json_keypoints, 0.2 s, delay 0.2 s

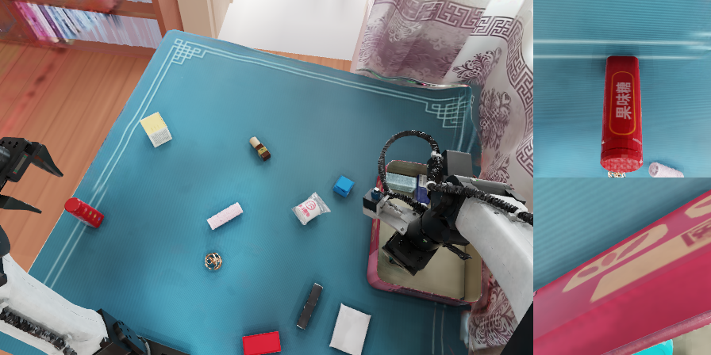R 325 -176 24, -5 8 -100, 90 -43 -8, 61. L 203 456 132, 2 -37 -93, 100 2 1, 67. Camera 94 18 699, 40 13 -91, 30 -95 0
{"right": {"points": [330.7, -186.0, 143.7, 288.9, -159.0, 27.3, 361.3, -193.9, 21.1]}, "left": {"points": [201.6, 500.6, 242.8, 247.0, 456.7, 131.9, 159.8, 454.8, 131.2]}}

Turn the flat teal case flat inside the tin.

{"right": {"points": [331.1, -185.8, 142.1, 289.6, -160.1, 25.5, 361.0, -194.6, 19.6]}, "left": {"points": [201.6, 500.7, 242.7, 247.6, 456.8, 131.9, 159.5, 454.9, 131.0]}}
